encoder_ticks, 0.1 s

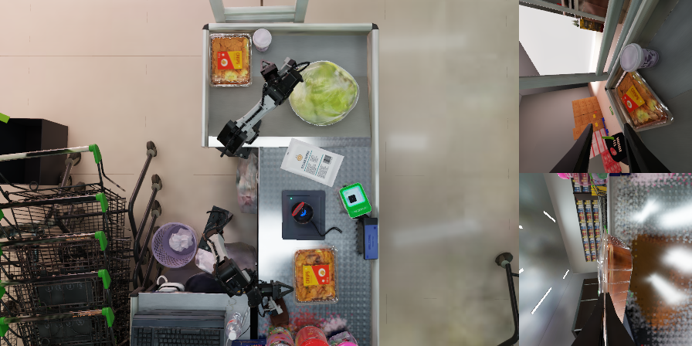R joints -33 120 38 73 -54 85, 423 -348 79, 93 35 -9, -10 0 -100, 2. L joints 66 69 52 -41 -58 32, -25 528 187, -67 59 -45, 38 -25 -89, 41. Camera 159 61 1976, -3 2 -100, 94 35 -2
1668,3419,2482,2883,1433,3011,2,2801,2835,2636,1580,1383,2411,41

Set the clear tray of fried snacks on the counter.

1658,3407,2460,2923,1400,3019,0,2803,2835,2632,1541,1352,2409,42
